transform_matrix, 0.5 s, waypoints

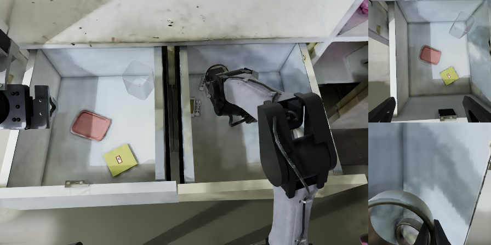R 395 -282 94, 18 -92 -34, 9 -33 94, 9. L 279 270 312, 47 -2 -88, -1 -100 2, 92. Camera 53 1 728, 42 -3 -91, -2 -100 2
right matrix: 0.980 0.085 0.178 0.395 0.196 -0.332 -0.923 -0.282 -0.020 0.939 -0.342 0.094; gripper: 0.009
left matrix: 0.881 -0.013 0.473 0.279 -0.002 -1.000 -0.024 0.270 0.473 0.020 -0.881 0.312; gripper: 0.092

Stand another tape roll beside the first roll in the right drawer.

right matrix: 0.965 0.174 0.197 0.426 0.218 -0.111 -0.970 -0.314 -0.147 0.979 -0.145 0.104; gripper: 0.000
